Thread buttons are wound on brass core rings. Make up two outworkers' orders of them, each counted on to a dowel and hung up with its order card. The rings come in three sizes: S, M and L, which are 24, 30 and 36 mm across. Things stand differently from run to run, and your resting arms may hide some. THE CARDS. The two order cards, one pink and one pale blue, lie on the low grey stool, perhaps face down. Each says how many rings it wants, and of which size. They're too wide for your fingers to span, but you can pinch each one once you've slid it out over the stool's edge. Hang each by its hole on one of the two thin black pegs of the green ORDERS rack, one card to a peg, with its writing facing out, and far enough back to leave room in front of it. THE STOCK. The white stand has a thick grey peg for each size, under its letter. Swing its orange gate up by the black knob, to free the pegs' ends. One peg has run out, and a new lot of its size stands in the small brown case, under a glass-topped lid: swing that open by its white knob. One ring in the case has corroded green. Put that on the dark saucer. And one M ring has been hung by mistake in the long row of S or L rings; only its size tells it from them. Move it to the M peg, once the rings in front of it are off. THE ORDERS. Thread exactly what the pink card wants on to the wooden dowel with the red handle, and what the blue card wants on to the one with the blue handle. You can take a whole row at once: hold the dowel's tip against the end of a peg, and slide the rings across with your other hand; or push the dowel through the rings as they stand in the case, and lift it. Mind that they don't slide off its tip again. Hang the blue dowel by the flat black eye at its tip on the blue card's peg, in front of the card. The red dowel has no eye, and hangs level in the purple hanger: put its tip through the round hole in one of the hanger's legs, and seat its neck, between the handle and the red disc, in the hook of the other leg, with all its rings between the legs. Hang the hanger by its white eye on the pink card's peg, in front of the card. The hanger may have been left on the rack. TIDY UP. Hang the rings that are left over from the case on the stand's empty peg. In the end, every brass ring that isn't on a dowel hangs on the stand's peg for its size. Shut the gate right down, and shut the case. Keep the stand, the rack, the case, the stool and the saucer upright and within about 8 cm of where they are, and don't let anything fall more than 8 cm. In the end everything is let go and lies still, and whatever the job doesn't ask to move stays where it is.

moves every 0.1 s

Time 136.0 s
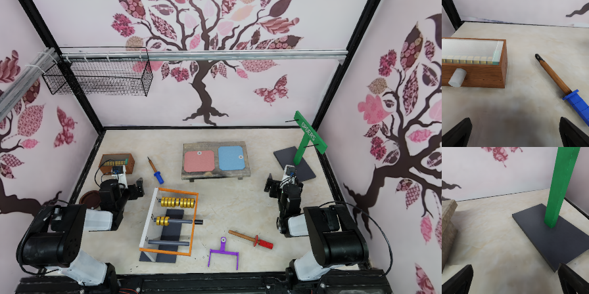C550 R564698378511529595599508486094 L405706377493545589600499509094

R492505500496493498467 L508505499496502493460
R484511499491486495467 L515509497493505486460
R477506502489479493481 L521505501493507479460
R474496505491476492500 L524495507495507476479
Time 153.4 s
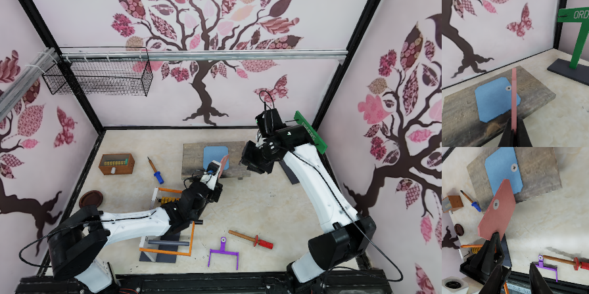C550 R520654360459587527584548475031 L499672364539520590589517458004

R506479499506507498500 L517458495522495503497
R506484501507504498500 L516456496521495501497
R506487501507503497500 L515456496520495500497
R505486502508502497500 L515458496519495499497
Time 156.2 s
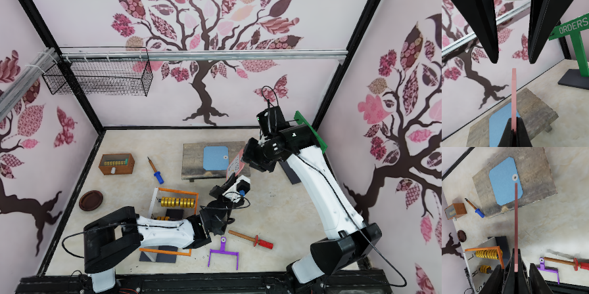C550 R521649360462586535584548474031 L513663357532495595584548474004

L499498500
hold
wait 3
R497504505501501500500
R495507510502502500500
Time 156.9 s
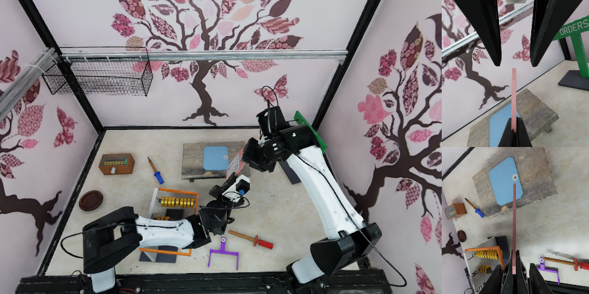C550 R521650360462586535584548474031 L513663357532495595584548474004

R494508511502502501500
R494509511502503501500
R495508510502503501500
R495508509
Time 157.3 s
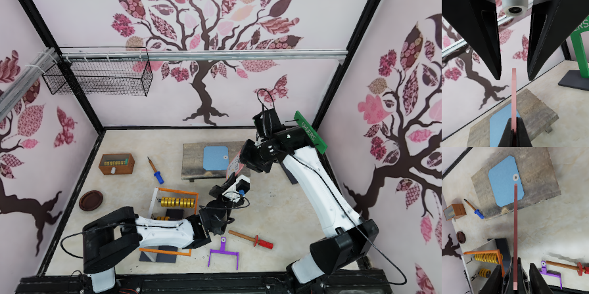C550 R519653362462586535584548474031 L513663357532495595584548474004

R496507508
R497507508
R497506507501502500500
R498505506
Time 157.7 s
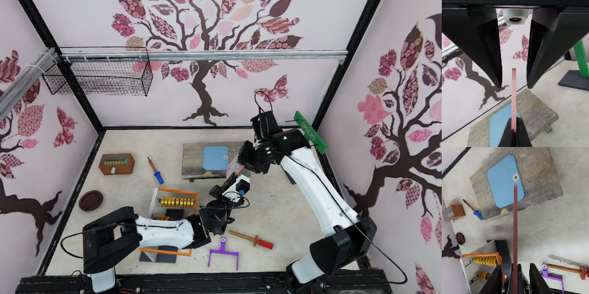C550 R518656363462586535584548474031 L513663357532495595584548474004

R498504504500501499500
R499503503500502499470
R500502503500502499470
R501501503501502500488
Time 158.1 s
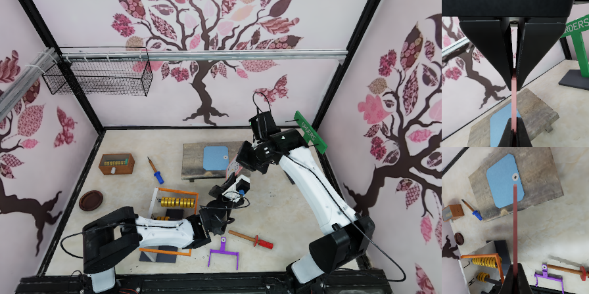C550 R518657363462586534584547474004 L513663357531495595584548475004

R501500503
R501500503
R500500503
R500499503
R500499503
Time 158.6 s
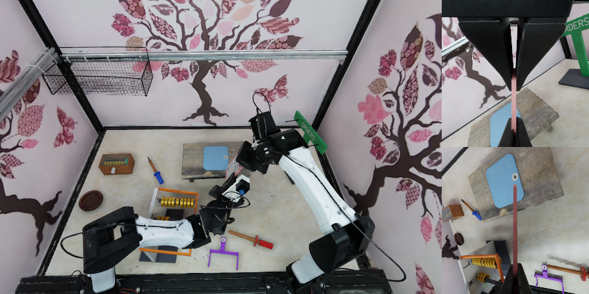C550 R518657363462586534584547474004 L513663358531496595584548475004

R501499502
R501499502
R501498502
R501498501 L501498499
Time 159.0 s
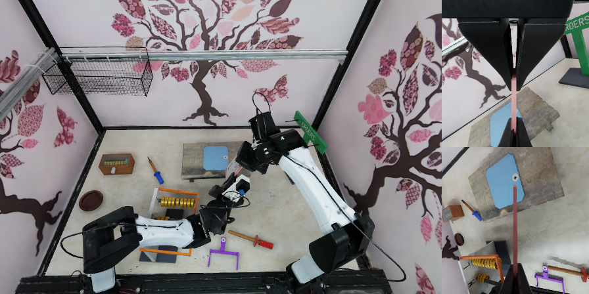C550 R518657364462586535584548474004 L513664358531496595584549474004

R501497501 L501498499
R501498501 L501498499
R501498501 L501498499
R501498501 L501498499
R501498501 L501498499
R501498501
R500498501
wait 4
L500500499500500500527
L500499499500500500527
L500501500500500500520
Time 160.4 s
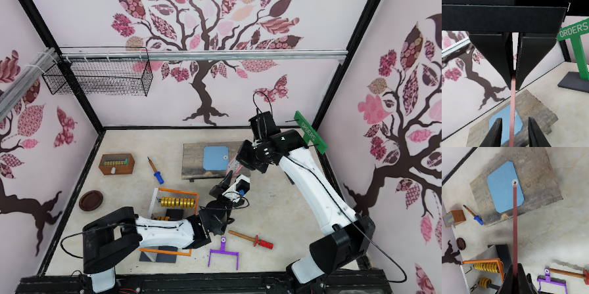C550 R518657365464585538583548471004 L513662357532494595585547474029

R499501496498497500498 L499504502
R499501495498496500498 L498505502499499503500
R499501495498496500498 L498506502499499503500
R498502494498496500498 L494505496499498502500
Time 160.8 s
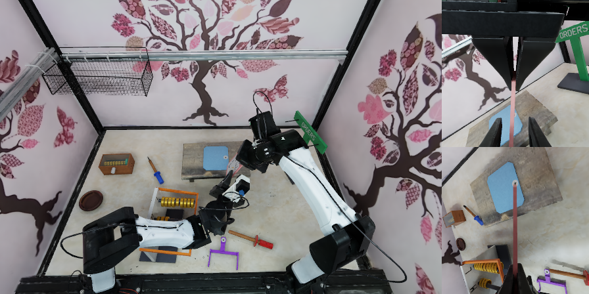C550 R518657365464585538583548472004 L513662357532494594585546474029

R498501495498497499498 L490504490499497502500
R499501496 L488506482499497502500
R500500498 L488511475498499503500
L498518493497500506500
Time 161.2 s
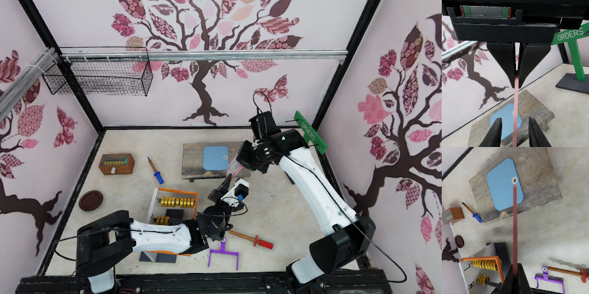C550 R518656364463586536584547473004 L512660352533494594585546474029

L507521514495501507500
R509503511503498496498 L513520532495501507500
R518503521506495493498 L518521543494501507500
R525503527508494490498 L521527542494501508500
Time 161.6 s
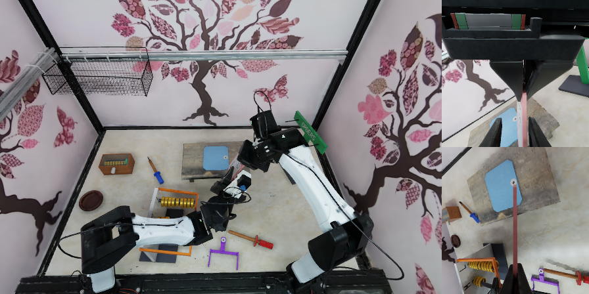C550 R520657367465586536586545477004 L515659360532495595585546474029

R530502533511491487498 L517529528494502508500
R530502534514487484498 L510528517495501506500
R533501537515487482498 L502525509495500505500
R539501541515490481498 L498521508496498504500
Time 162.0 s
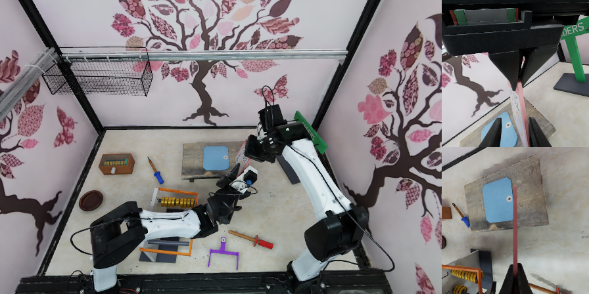C550 R527658375469586540592538491004 L520662364536498593582548469029

R542502541514493481498 L496518509497497503500
R538501540514494484498 L497517507497497503500
R534500539514493485498 L498517505497497503500
R534498541514493486498 L499517505497498503500
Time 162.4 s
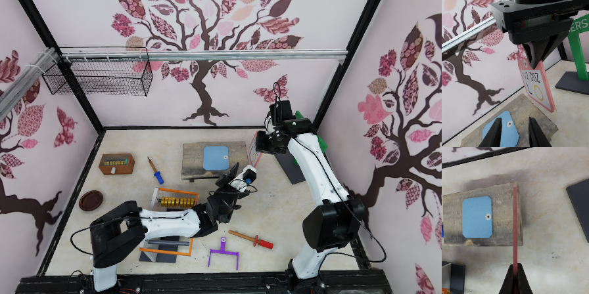C550 R539661386479586547597524500004 L519662365535499594582549470029

R526496533512495489498 L499516505498498502500
R527496533512496489498 L499513504
R528497534512495488498 L499507502
R532497539513495487498
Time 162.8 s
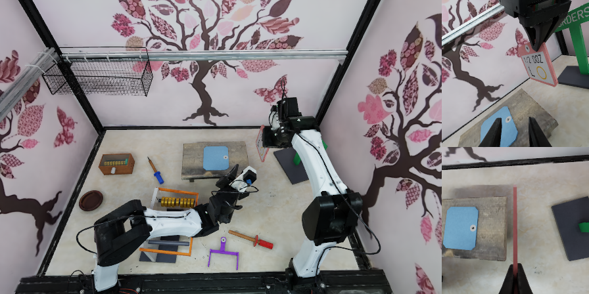C550 R546662394484584552599514508004 L519666366534502594581550470029

R536498541513495486498
R534498538513495487498
R529496534512495488498
R524493530511496490498
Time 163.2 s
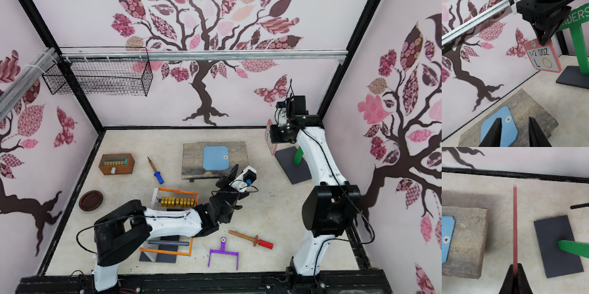C550 R556664403489581557599503514004 L519666366533502594581550470029

R518492524510498492498
R516493520508499494498
R516494516507500495498
R516496515506501496498
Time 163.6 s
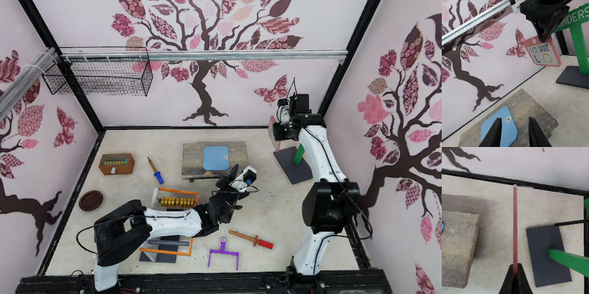C550 R559664407491579561598498518004 L519666366533502594581550470029

R516496514505501497498
R514496513505501498498
R513495513505501498498
R511495511505502498498
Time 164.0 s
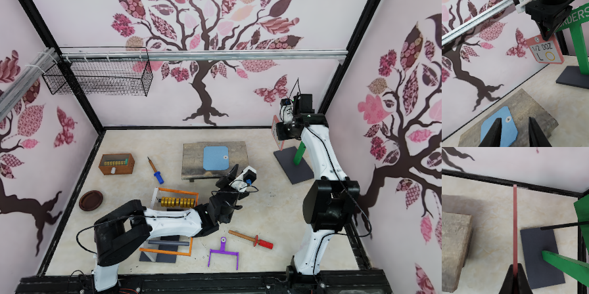C550 R563665409493579561598495518004 L519666366533502594581550470029

R509494511504502499498
R508494510504502499498
R508495509504502499498
R507496506503502500498
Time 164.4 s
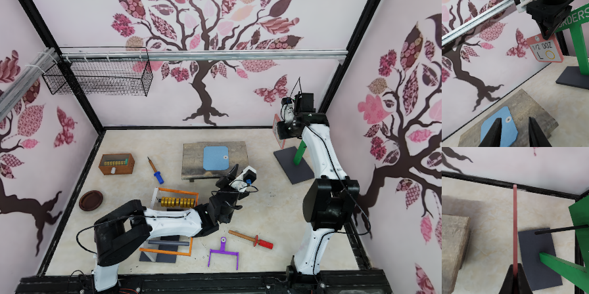C550 R564664410493578562598494518004 L519666366533502594582550470029

R506497506503502500498
R505497506503502500498
R504497506503502500498
R504497506503502500498
R503497505503502500498
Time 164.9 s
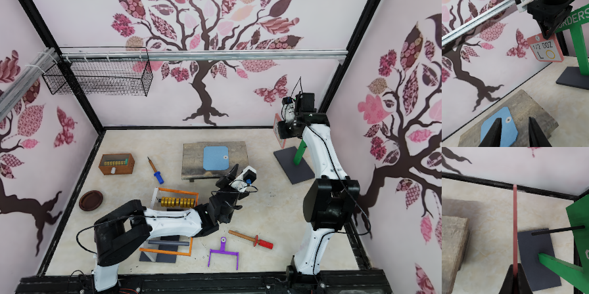C550 R565664411494578563598494517004 L519666366533501594582549470029

R503498504502502500498
R502499503
hold
hold
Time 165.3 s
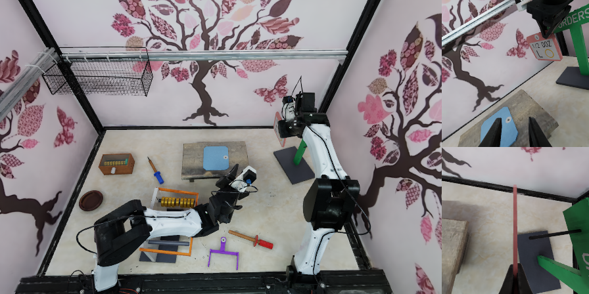C550 R565663412494577564598494517004 L519666366533501594582549470029

hold
hold
hold
R501500499
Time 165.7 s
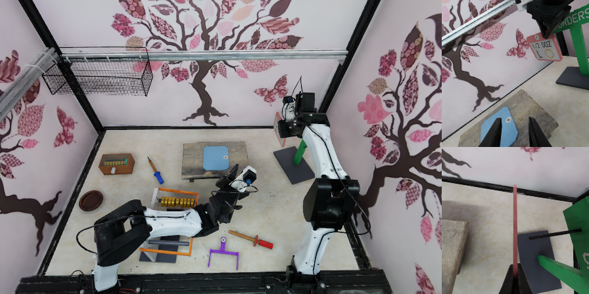C550 R565663412494577564599494516004 L519666366533501594582549470029

R503500499
R505500499
R507499499
R507499499
R505499499
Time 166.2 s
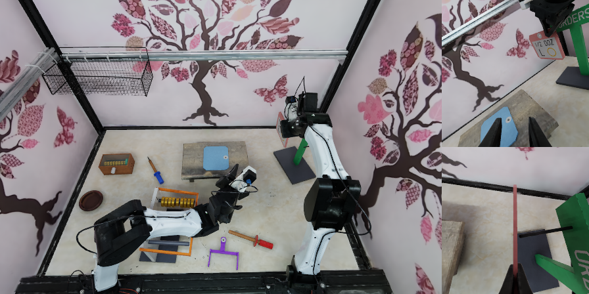C550 R568663412495577564599494514004 L519666366533501594582549470029

R502499499
hold
hold
hold
hold
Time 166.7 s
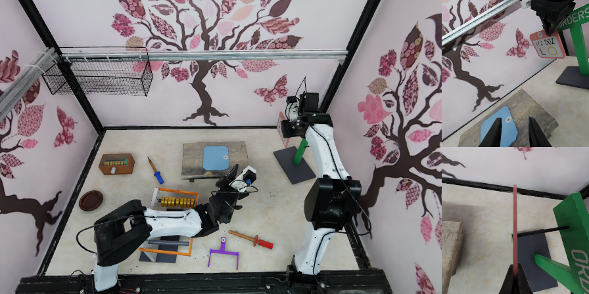C550 R568663412495576564599494514004 L519666366533501594582549470029

hold
R498500499
R498501499
R498501499
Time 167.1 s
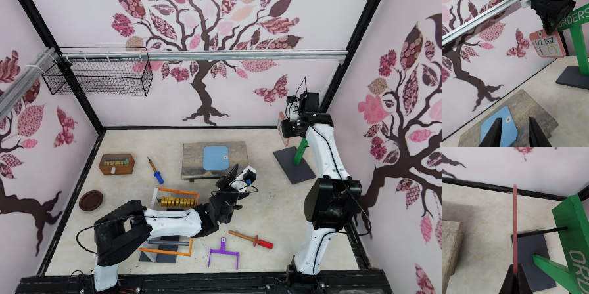C550 R569663412495576565599493515004 L519666366533501594582549470029

R498501499
R498501499
hold
hold
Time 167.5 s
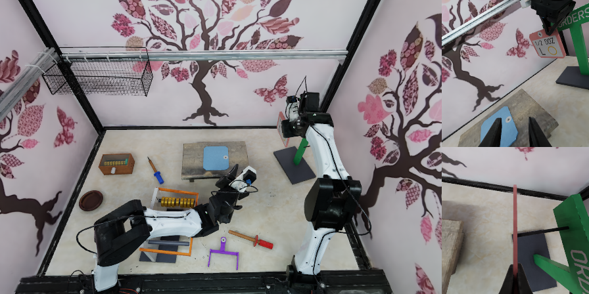C550 R568663411495577564599494515004 L519666366533501594582549470029

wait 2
R500500500
R501500500
R502500501
R503500501
R504500502
R505500501
R506500501
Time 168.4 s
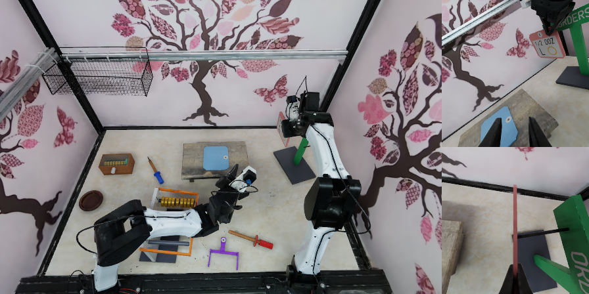C550 R569663412495577564599494515004 L519666366533501594582549470029

R506500501
R504500501
R503500500
R502500500
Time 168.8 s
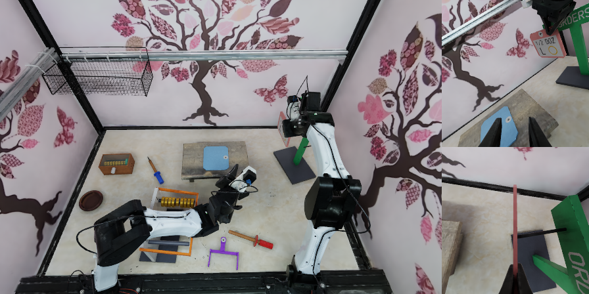C550 R569663412495577564599494515004 L518666366533501594582549470029

R502500500
R502500500
R502500500
R502500500
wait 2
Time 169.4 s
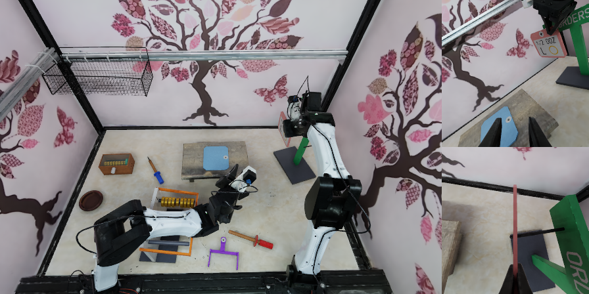C550 R570663412495577564599494515004 L518666366533501594582549470029

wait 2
R502500501
R504501502500499500498
R509501503
R513502504
R516503504
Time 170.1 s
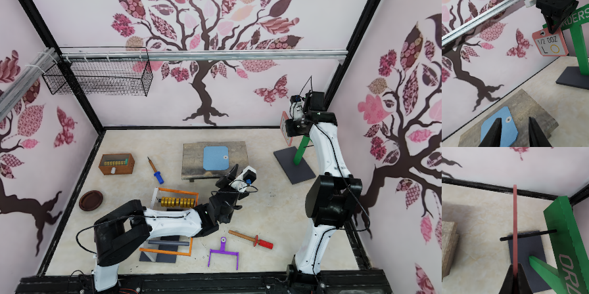C550 R573664413495577564599494516004 L518666366533501594582549470029

R514503504
R511502503
R508502502
R506501502
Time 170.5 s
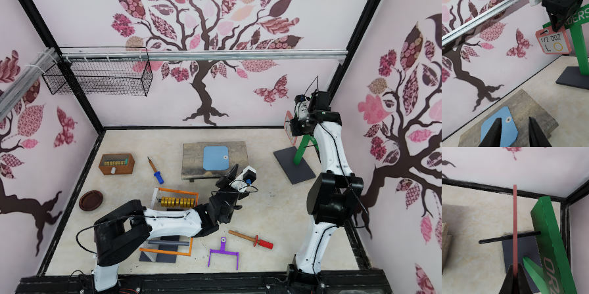C550 R578664415495576564599494515004 L518666366533501594582549470029

R506502501
R507502502
R504502501
R504501501
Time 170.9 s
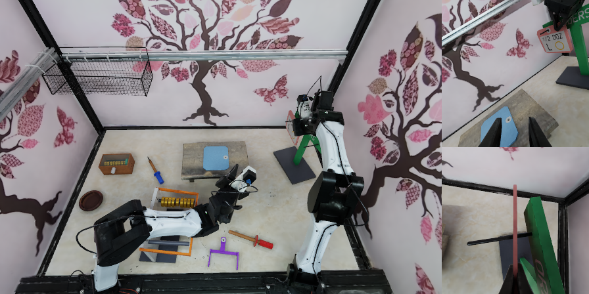C550 R580664416495576564599494516004 L518666366533501594582549470029

R502501500
R501501500500500500514
R501501500500500500514
R500501499500500500511
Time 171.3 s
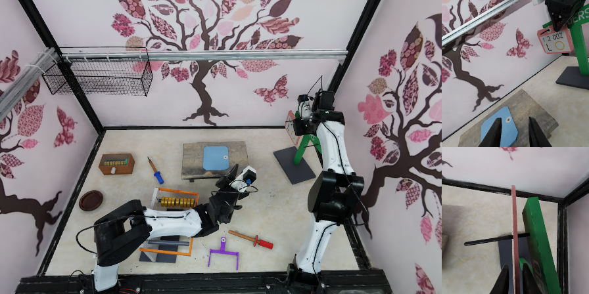C550 R580664416495576564599494516016 L518666366533501594582549470029

hold
hold
hold
hold
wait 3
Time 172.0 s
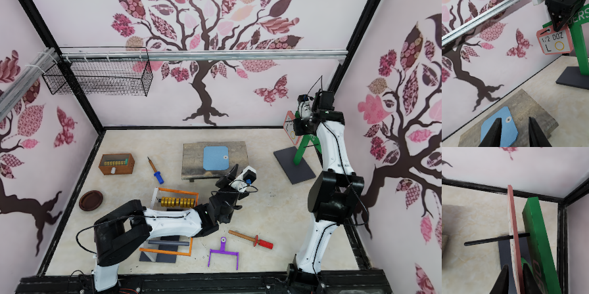C550 R580665416495576564599494516016 L518666366533501594582549470029

hold
hold
hold
hold
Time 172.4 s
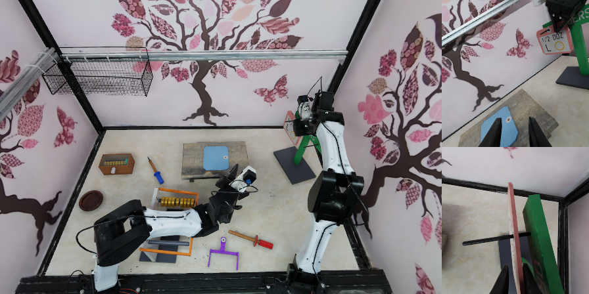C550 R580665416495577564599494516016 L518666366533501594582549470029

R500498500
R500496496499500500500 L498498503495503495505
R499495492 L496495507491506490505
R499490486498500501500 L488485514488507486500
R499485480 L481479519487506483500
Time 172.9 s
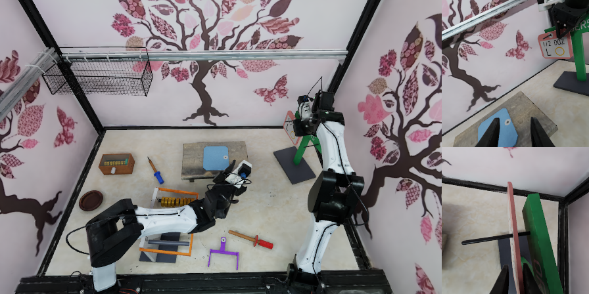C550 R581665415494577563599494516016 L516661369537503593585540465033

R499482478 L482482517488505485500
R494478479499496500540 L483483515488506484500
R488478480500492501540 L485485515487507484500
R486482483500491501526 L487487514488506486500
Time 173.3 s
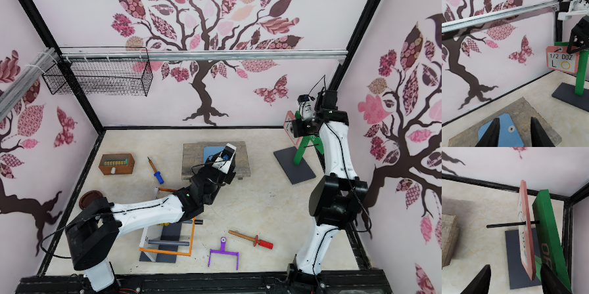C550 R578661410489577563598497521056 L508653375540505592589522460033

R487484488502489498506 L484482515488506484500
R477485489503485499500 L484477515488506482500
R475487491502484500500 L487476514490506483500
R469493490502481501500 L484471515490505481500
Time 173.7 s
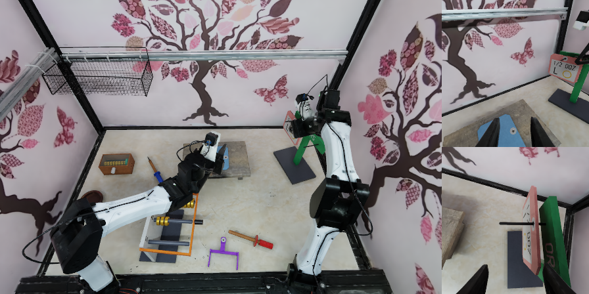C550 R575658409484575564595495531060 L500648380543508590590504457033

R461500491501478502500 L483469515489506479500
R464501492501481502500 L487475511490506482500
R460506491501478502500 L483474512490506481500
R458510491501476502500 L481474512488507479500
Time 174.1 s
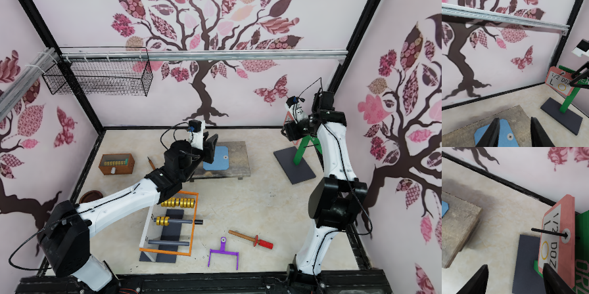C550 R566661408471575560588496548060 L493642384547508588588485455033

R453514490502473502500 L477474514487507476500
R450516491502472502500 L472472516486506474500
R462511493502479502500 L485478508490506481500
R463513494502479503500 L487482506490507481500
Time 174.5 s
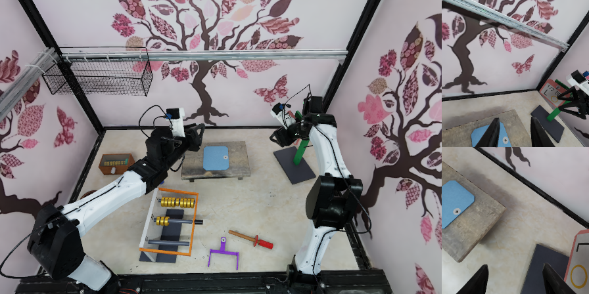C550 R555665405457574552574496567060 L482636390550508586582462457033

R462519494501477503500 L485485507489507480500
R468519494499481502500 L489487505492506483500
R463525493498479503500 L483488507491505482500
R461531492497478503500 L483490506491506480500
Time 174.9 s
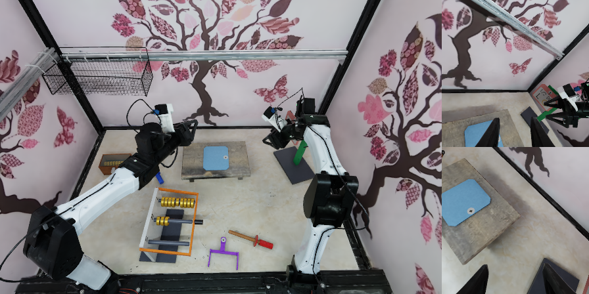C550 R547668404448571546561494579060 L476635392554508584573445459033

R467529492496481503500 L487492504492506484500
R464531491495479503500 L483499506491505483500
R462532489495477503500 L483505505490506481500
R468526489495481503500 L488506503492506484500
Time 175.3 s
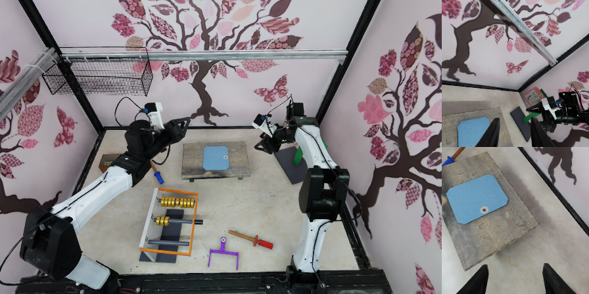C550 R538676404439571535545495589060 L469636394557508582562431464033

R465524489496480503500 L484513505492505484500
R462522489496479503500 L483517505492505483500
R465519490496481503500 L485517504493504485500
R463522489495480504500 L484522506493503486500
